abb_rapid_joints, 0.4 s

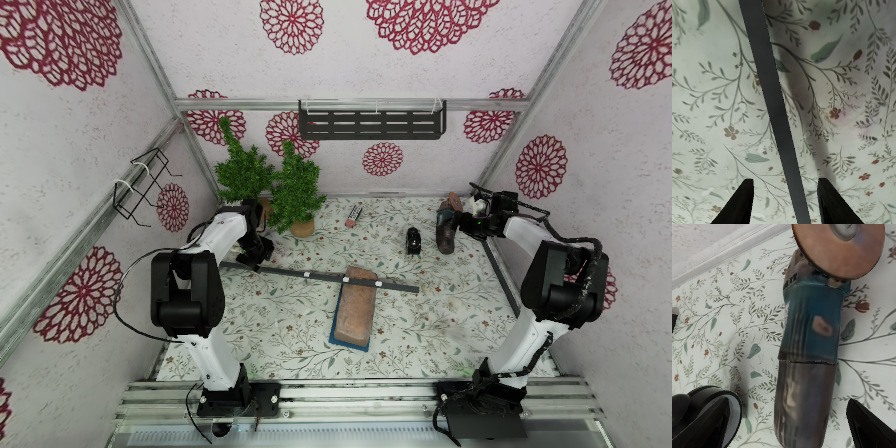R joints -17 114 83 -27 -24 6, 493 -375 106, 59 26 -76, -12 -91 -40, 87. L joints 0 109 83 -63 2 -65, 356 298 88, 2 -3 -100, 90 -44 3, 48. Camera -56 59 795, 63 0 -77, -1 -100 0
T_ROB_R: MoveAbsJ [-16.7,114.4,83.1,-27.4,-24.1,6.2], vmax, fine, tool0;
T_ROB_R: g_MoveTo 86.9;
T_ROB_L: MoveAbsJ [-0.1,109.0,83.0,-63.3,1.7,-65.4], vmax, fine, tool0;
T_ROB_L: g_MoveTo 48.4;

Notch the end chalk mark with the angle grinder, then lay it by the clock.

T_ROB_R: MoveAbsJ [-16.3,118.1,85.4,-24.4,-18.8,12.3], vmax, fine, tool0;
T_ROB_R: g_MoveTo 87.8;
T_ROB_L: MoveAbsJ [2.1,112.4,87.4,-63.9,-5.7,-76.0], vmax, fine, tool0;
T_ROB_L: g_MoveTo 48.1;
